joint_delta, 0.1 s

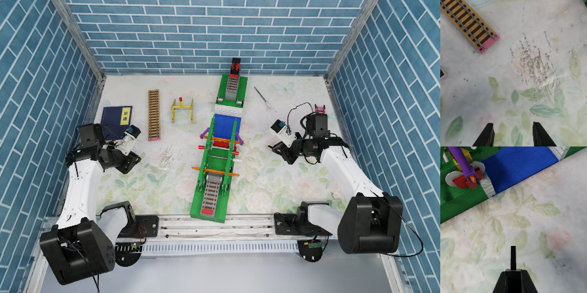R joints 0 63 38 -37 -30 -41, 255 -220 121, 40 50 -77, 76 -65 -3, 13. L joints 15 54 37 -48 24 45, 222 296 124, 48 -29 -83, -57 -82 -5, 38. Camera -171 13 890, 49 -3 -87, -1 -100 2

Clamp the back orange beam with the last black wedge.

R559429469456468471487 L548496482549467454499
